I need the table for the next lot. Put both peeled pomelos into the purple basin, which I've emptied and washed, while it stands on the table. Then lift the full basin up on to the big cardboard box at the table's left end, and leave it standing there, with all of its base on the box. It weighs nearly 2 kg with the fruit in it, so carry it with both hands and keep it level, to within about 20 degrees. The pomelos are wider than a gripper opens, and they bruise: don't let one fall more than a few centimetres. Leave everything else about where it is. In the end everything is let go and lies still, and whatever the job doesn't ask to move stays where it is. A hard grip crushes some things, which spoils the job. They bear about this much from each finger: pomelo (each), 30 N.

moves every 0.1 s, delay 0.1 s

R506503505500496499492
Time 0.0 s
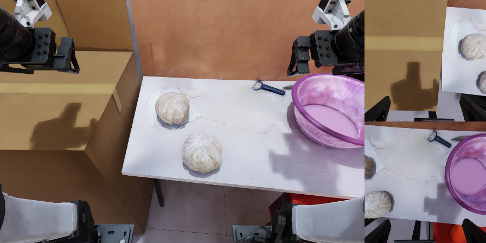C550 R569562339501588547600499500094 L429560341498587549600501502094

R512507509500492499492
R526517515497484498476
R536525520494477497479
R547533524491471496465
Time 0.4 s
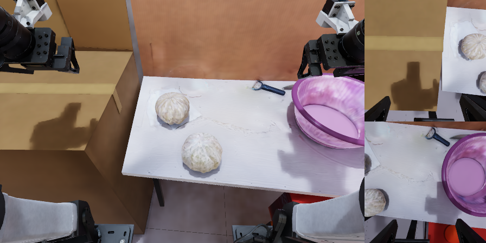C550 R576566341500590543600498505072 L429560341498587549600501502094

R553535526489467496475
R556534524488465496464
R557534522487465496475
R555538521487468497475
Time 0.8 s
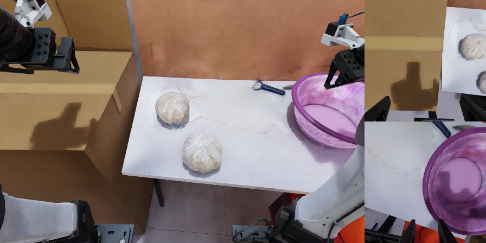C550 R596579350494596528596498530025 L429560341498587549600501502094

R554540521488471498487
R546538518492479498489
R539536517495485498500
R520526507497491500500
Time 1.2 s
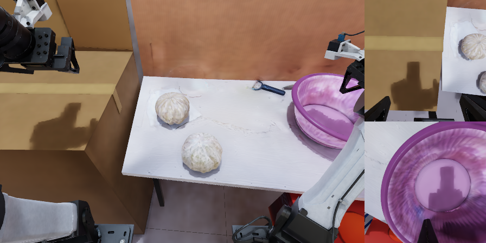C550 R615594359491598516586499551000 L429560341498587549600501502094

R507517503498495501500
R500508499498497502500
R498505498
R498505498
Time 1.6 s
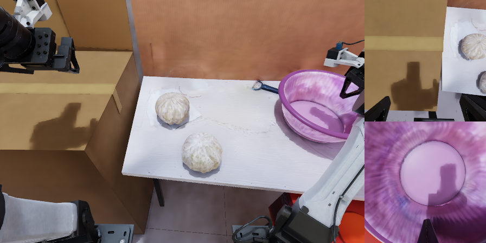C550 R619598361491599514583500555000 L429560341498587549600501502094

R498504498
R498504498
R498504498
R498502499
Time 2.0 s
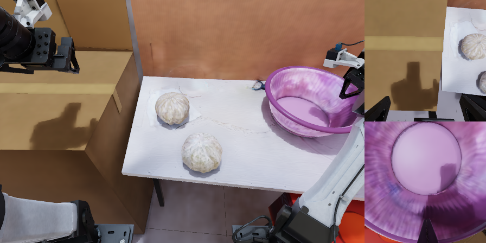C550 R619599361490599513583501556000 L429560341498587549600501502094

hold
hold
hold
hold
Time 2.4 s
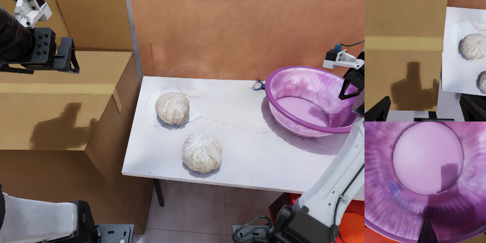C550 R618600361490599512583502556000 L429560341498587549600501502094

hold
R493500505502502499500
R487499509503503498500
R472503516505504498500
R460499524508504495500
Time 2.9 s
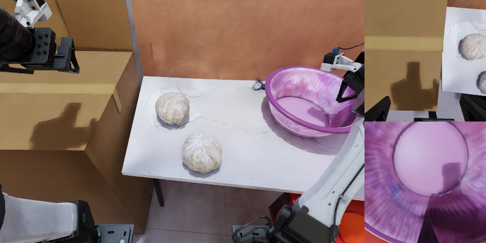C550 R617603360488599510583504555000 L429560341498587549600501502094

R451504527510503494500
R452511528511503494500
R458527516509503495500
R463538507507503496500
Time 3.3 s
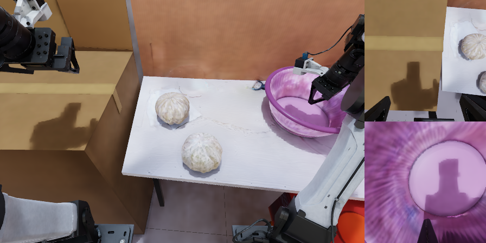C550 R599610365488599511582503557000 L429560341498587549600501502094

R471529498505504497500
R478514496505504496500
R480496497507504495500
R475489492507503495500
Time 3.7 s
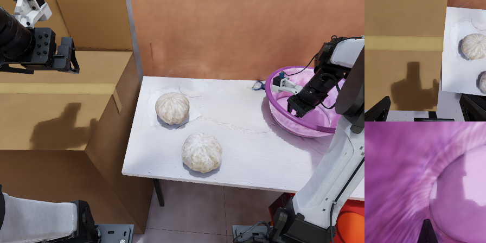C550 R588624360487599508583507556000 L429560341498587549600501502094

R470487489506503496500
R468489487505503497500
R467492484503504498500
R467494482502504498500
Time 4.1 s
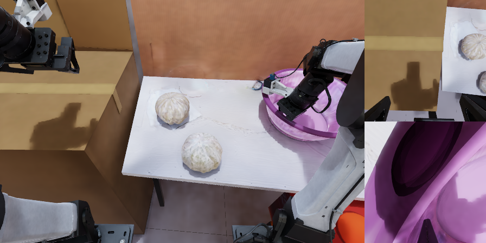C550 R578622357489599512583503556000 L429560341498587549600501502094

R466494482502504498500
R466495481502504498500
R466495481502504499500
R467496481502504499500
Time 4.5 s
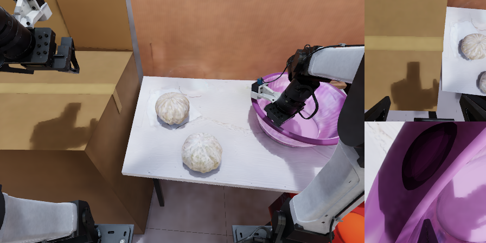C550 R567621351490599511583502556000 L429560341498587549600501502094

R467496481502504499500
R467496481502504499500
R467496480502504499500
R467497480502503499500
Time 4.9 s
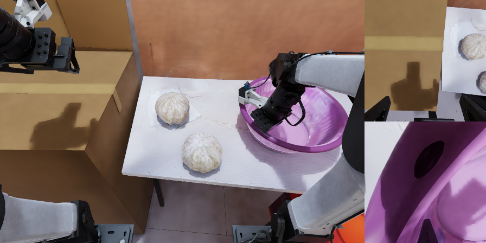C550 R557621345490599511583502556000 L429560341498587549600501502094

R473497484502502500500
R479498488502501500500
R490498494503502500500
R495498495502502500500
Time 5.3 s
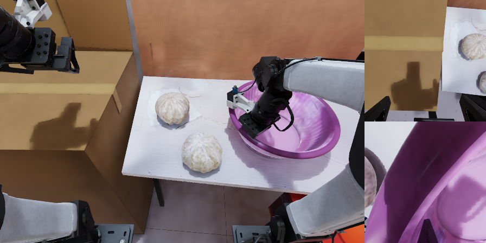C550 R548621340490599510582502557000 L429560341498587549600501502094

R497498497503502500500
R497497498503501500500
R498497498503501500500
R498497498503501500500
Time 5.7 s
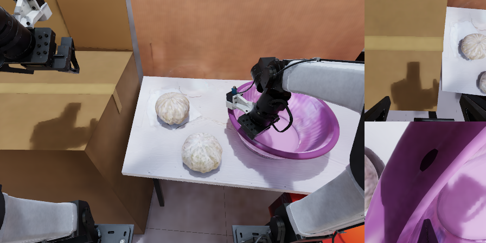C550 R548621340490599510583502556000 L429560341498587549600501502094

R498498498
hold
hold
hold
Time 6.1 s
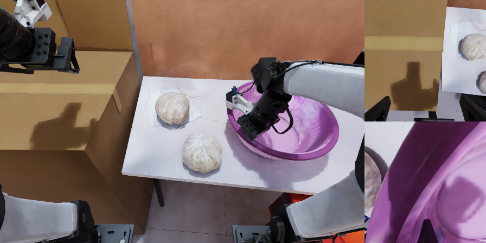C550 R547620339490599513583501556000 L429560341498587549600501502094

hold
R500494498498500499500 L503505505500499499500
R500487495497500499500 L506509510500498499500
R497473494495501499500 L515517518499497496485
R495460496495501499500 L522522524499497494485
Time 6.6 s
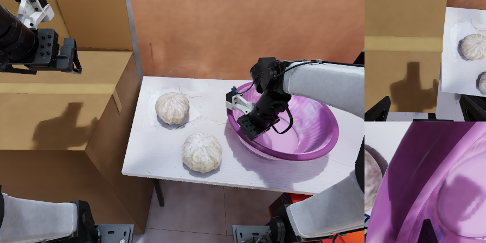C550 R547619338491599511583502555000 L431561342499587549600500502091

R486450508497499500514 L530529528497497491477
R479448515498497502506 L534533530496497489485
R468456524500488506512 L536534530494497487475
R460466529501479510507 L537534529493497485482
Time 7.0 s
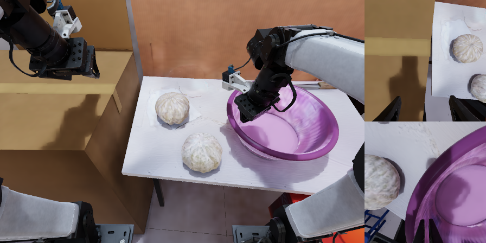C550 R541602344489598514582501558007 L440571349506590544600493501061

R454477532504467516528 L539534529493498483473
R450481536508458520522 L540534528492499482482
R449489537510451524533 L540535528492499482476
R447494536511447526523 L540535528492499482484
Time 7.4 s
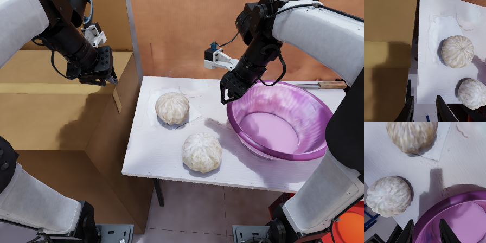C550 R528594356471595514561507579040 L451582358518592535598480504027

R449504535512447527530 L540536526492499483484
R451511534512448527519 L540537526492499484491
R457522533511455524517 L538540524493500487490
R461530533511460522508 L536542523494500488500
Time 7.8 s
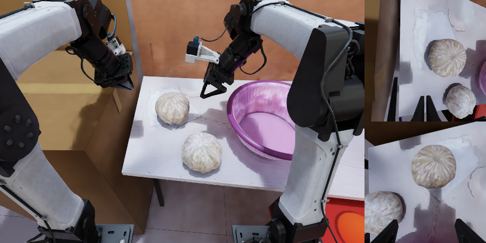C550 R512597369446584501515508599077 L461595367530591528594467507002

R474537524507472516500 L529539517495500492500
R483539515504481512500 L523535512496500494500
R491527505501489507500 L515524505497500496500
R495516502501494505500 L509516500498500497500
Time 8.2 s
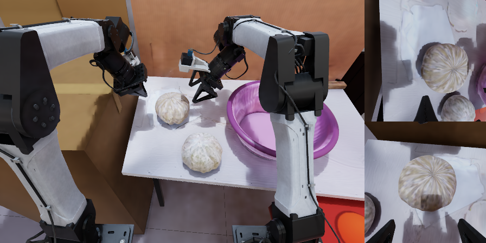C550 R505610376437577490489503599083 L468607372536591523592462508000

R496508501500497504500 L506509498
R497506500499498504500 L505506497
R497505499498498503500 L505505497497500498500
R497505498498498503500 L505505496497501498500
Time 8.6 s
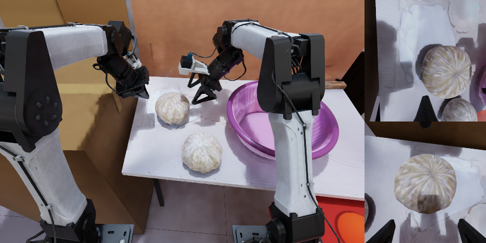C550 R504611377437577491486501599083 L469609373536590524592461509000

R497505498498498503500 L505505496497501499500
R497505498498498503500 L504505496
R498506499498499503500 L502504497
R499506499498499502500 L500502497
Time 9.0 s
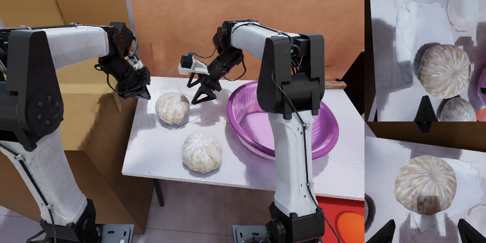C550 R504612377435576490485501599083 L470610373538590522591460508000

R500504499 L499501498
L499501498
hold
hold
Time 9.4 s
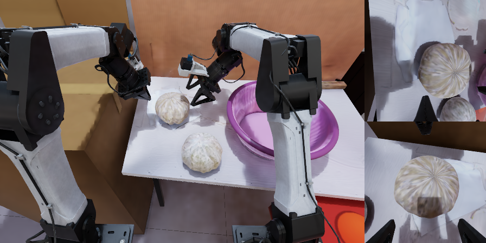C550 R503613377434575488484501599083 L471610372538590521591460509000

hold
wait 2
R499516502 L499515503501500500500
R497532505501501500500 L498531506502499500500
R497545506502501500500 L499542508503499500500
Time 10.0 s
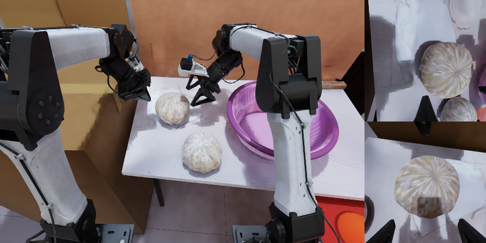C550 R503614377434574488484502599083 L470612371537590520591460509000

R496551508503501500500 L501544513505499499500
R495544507503501500500 L502534514506499499500
R493534506503501500500 L504526513506499499500
R491520505 L507513512506499500500
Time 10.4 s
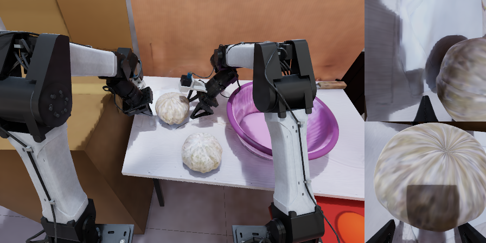C550 R503629376435574487484504599083 L470628370537591517591461511000

R488510503 L509504511505500500500
R487503502 L511497511505501499500
R487500500501500501500 L510495509504501499500
R488498500500500502500 L509493509504501498500
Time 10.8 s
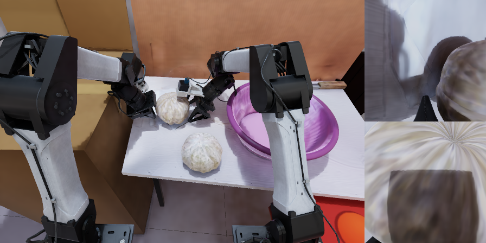C550 R501633376434574488484502599083 L473631371538591519591460510000

R487497498500499502500 L511492509504501497500
R481493495500498505500 L516488511506503494500
R475489493500496508500 L522484513507505491500
R467477492500495512500 L530478514509507489500
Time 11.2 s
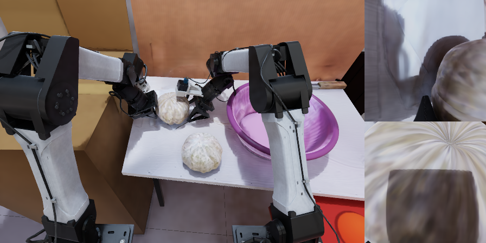C550 R500633376434574488485502599083 L474631371538590518591459510000

R460466490501493517500 L537471515510508486500
R459455490501493518500 L536465515510508486500
R459445489502493519500 L535459514510508486500
R461436486501493517500 L534448513510508487500
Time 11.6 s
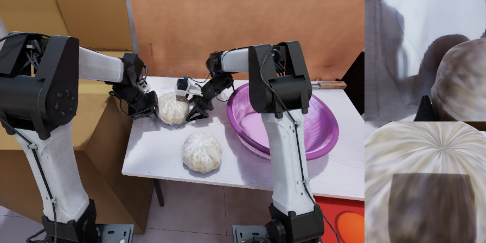C550 R500632376433573488485503599083 L474631370539591517591459511000

R462426485500493517500 L534438512509508487500
R463409486502494517500 L533422512511508487500
R464396486503495518500 L533409512512509487500
R464387486506495518500 L533400512515510487500
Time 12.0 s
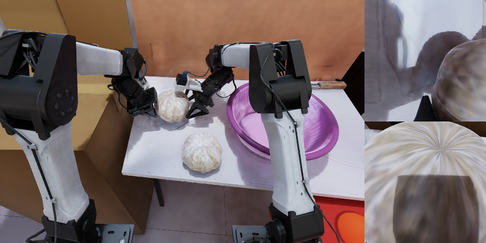C550 R500626375434573485485507599083 L474626368538592512591461513000

R465381487508496519500 L533396512516511487500
R470384487511496520500 L539398514519511487500
R475390486513496521500 L545403515521512487500
R492408485516498521500 L564418515524514487500
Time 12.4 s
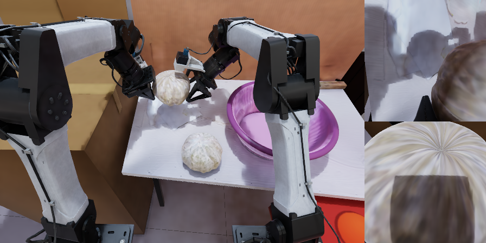C550 R500607378433573490486500599083 L475606371538591514591460512000

R507422484518499521500 L581431516528516487500
R518436481519500521500 L593442512528518487500
R521443482520500521500 L596446512529518487500
R519447485522499522500 L595446512529518486500
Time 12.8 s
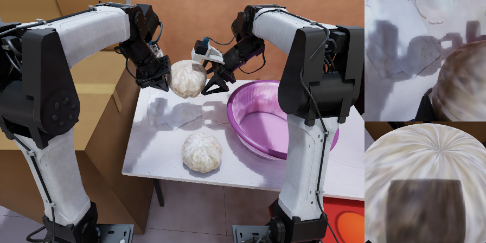C550 R515598375432573502496494600084 L489599371538591518592461499000

R518448488523499522500 L596447513528517486500
R519449490524500521500 L597449512527517485500
R520451491525500520500 L599452510526518485500
R520451490525500519500 L600454507525518485500
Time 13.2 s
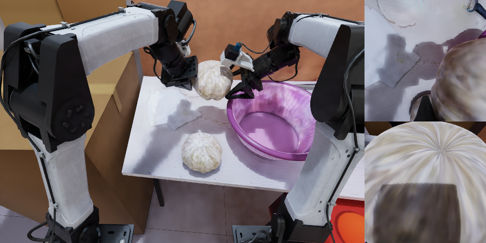C550 R533597371430570516507484599084 L507597370538589524592465484000

R520451491525500519500 L600454504524519485500
R520452491524501519500 L600455501523519485500
R520453490523501520500 L600456497522519485500
R520453492523501519500 L600457494521519485500
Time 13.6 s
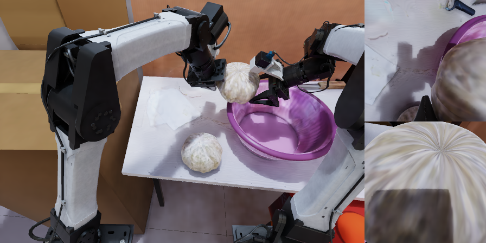C550 R552597368431566531518474595084 L526597369539588528590470470000

R522453494523501518500 L601457491520519485500
R523457498524502517500 L604459490520519483500
R523462501524502516500 L606461489521519482500
R507483505521500516500 L590472490520518480500
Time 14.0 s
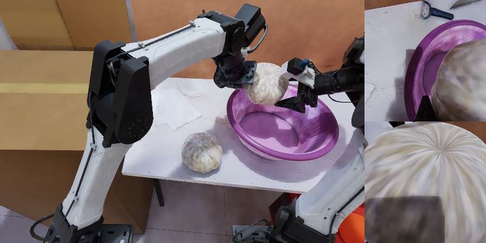C550 R572596365436561546528463589084 L546596370542585533587474458000

R491504509519498516500 L575481490519517478500
R474518509515495517500 L558498488515515480500
R469521509513494516500 L552503488513514480500
R470509510513494516500 L552490487513514479500
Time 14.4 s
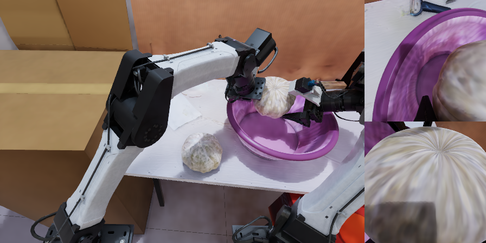C550 R579610363437559551532460586084 L553611370541584535586477454000

R471498512514495516500 L553480487512514479500
R472486513514495516500 L554473486511514479500
R471481510512495516500 L552479484508514482500
R477480508509496513500 L542479490508511485500
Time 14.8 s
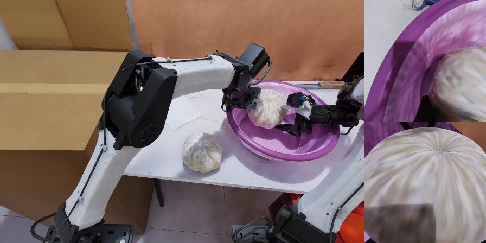C550 R578620363436557552533458585084 L552616370542582538585478452000

R484481507507497509500 L532480497507507488500
R488486505504498507500 L524483500507505491500
R493492504502499505500 L516487504507503493500
R497498500500500503500 L508494504505502497500
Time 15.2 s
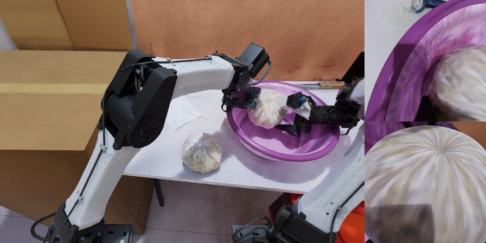C550 R578620364436556553532457584084 L552615371543582539585479452000

R501502497497500501500 L500500503503501500500
R501490494497500502500 L493497499500502502500
R502481491496500505500 L486493496498502504500
R507462497499500502500 L488470500499501502500
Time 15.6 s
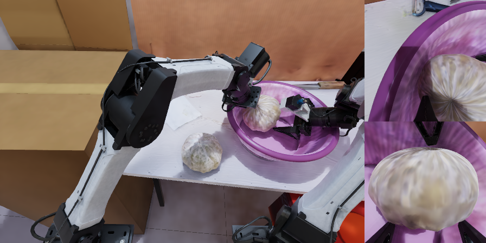C550 R578622362436558550532461586084 L553615371543581541585479452000

R511446502502501499500 L492447502501501500500
R508454503503501498500 L494447506503500499500
R502466500503501498500 L496455509505500498500
R499481496 L494473507504500499500
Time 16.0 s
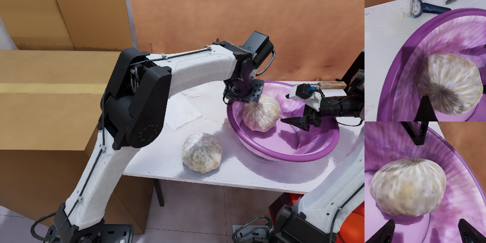C550 R581612364436558551532460586084 L552608370542582538585479451000

R500489497 L493479506504500499500
R501490498 L496477508505500498500
R501490499 L498476509506500497500
R501490499 L498476508506500497500
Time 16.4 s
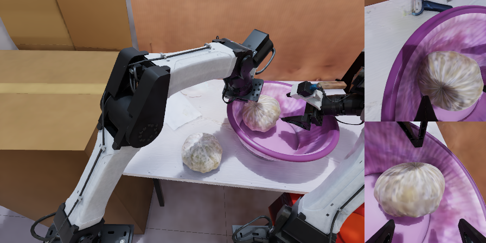C550 R581610363436558550533461586084 L551608370541584536585480451000

R501492500 L500476507505500497500
R501496500 L502479505504500497500
L502487503503500497500
L500497501
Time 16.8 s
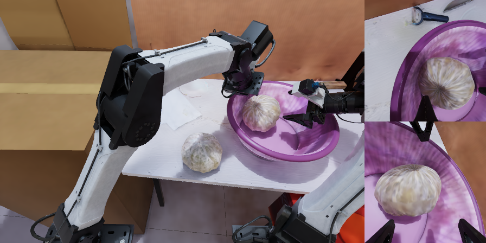C550 R581608363437558552532459585084 L551602371543581540584479450000

L499505500
L499509500
L499510499
L499508500
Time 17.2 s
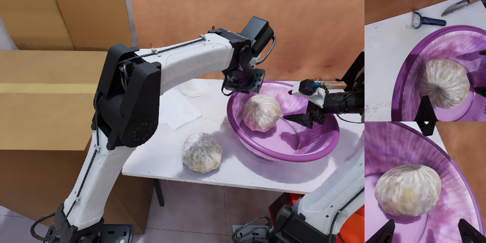C550 R581608363437558552532459585084 L551600371544580540584479450000

L500506500
L500503501
L501503500
L500503500
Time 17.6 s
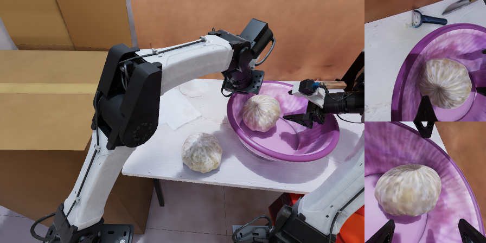C550 R581608363437558552532459585084 L551601371544580540584479450000

L500503500
R498494498497502501500 L498498497499502500500
R496487496494503501500 L496492495498504499500
R487475488490508501500 L487490486496509498500
R479465482488512499500 L478486478494514497500
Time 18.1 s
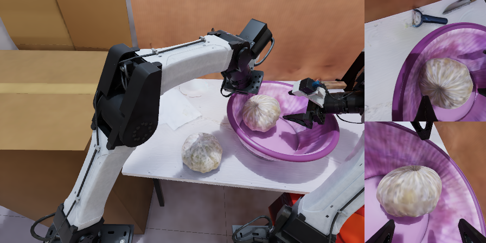C550 R580607362437558551535463586084 L550602371544581539583479449000

R465465470484518498500 L466487468490519496500
R452475461479521499500 L463485463489524494500
R448491455475526500500 L459491459486527494500
R451501455473530499500 L459498456484530494500
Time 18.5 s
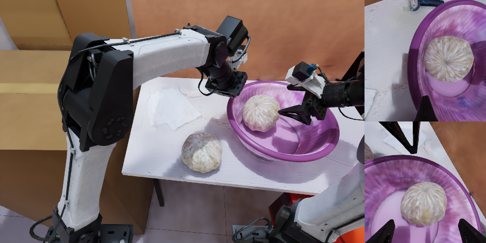C550 R568594352445565553546471584084 L538600365550583525575472440000

R454509455473533499500 L459506455482531494500
R457512457474536498500 L459510454481531494500
R459515461477536498500 L459510455482530493500
R460517465481536497500 L459507456483528492500
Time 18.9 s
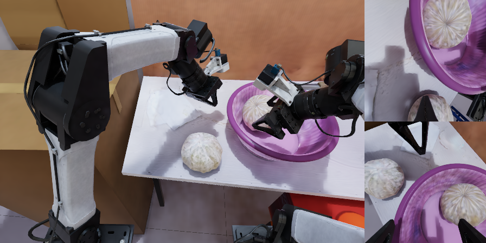C550 R548593336457577547564490576084 L522604357556583500559460429000

R459523469485531498500 L461506459486524492500
R457527472489527499500 L462506461487521493500
R466532481494520499500 L468508467490515494500
R473533490499514499500 L475507473492511495500
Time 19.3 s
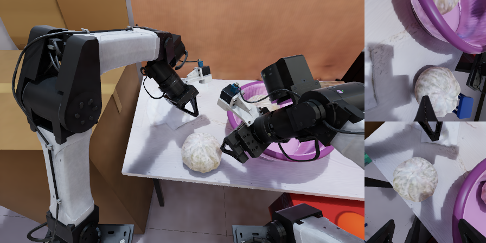C550 R528600320465586536573501568084 L509608350557580480543451424000

R488526500502510499500 L485505478494506496500
R494519505504505499500 L494501483495504496500
R497507511506503500500 L500496486496502496500
R497501512507502500500 L503491490497502496500
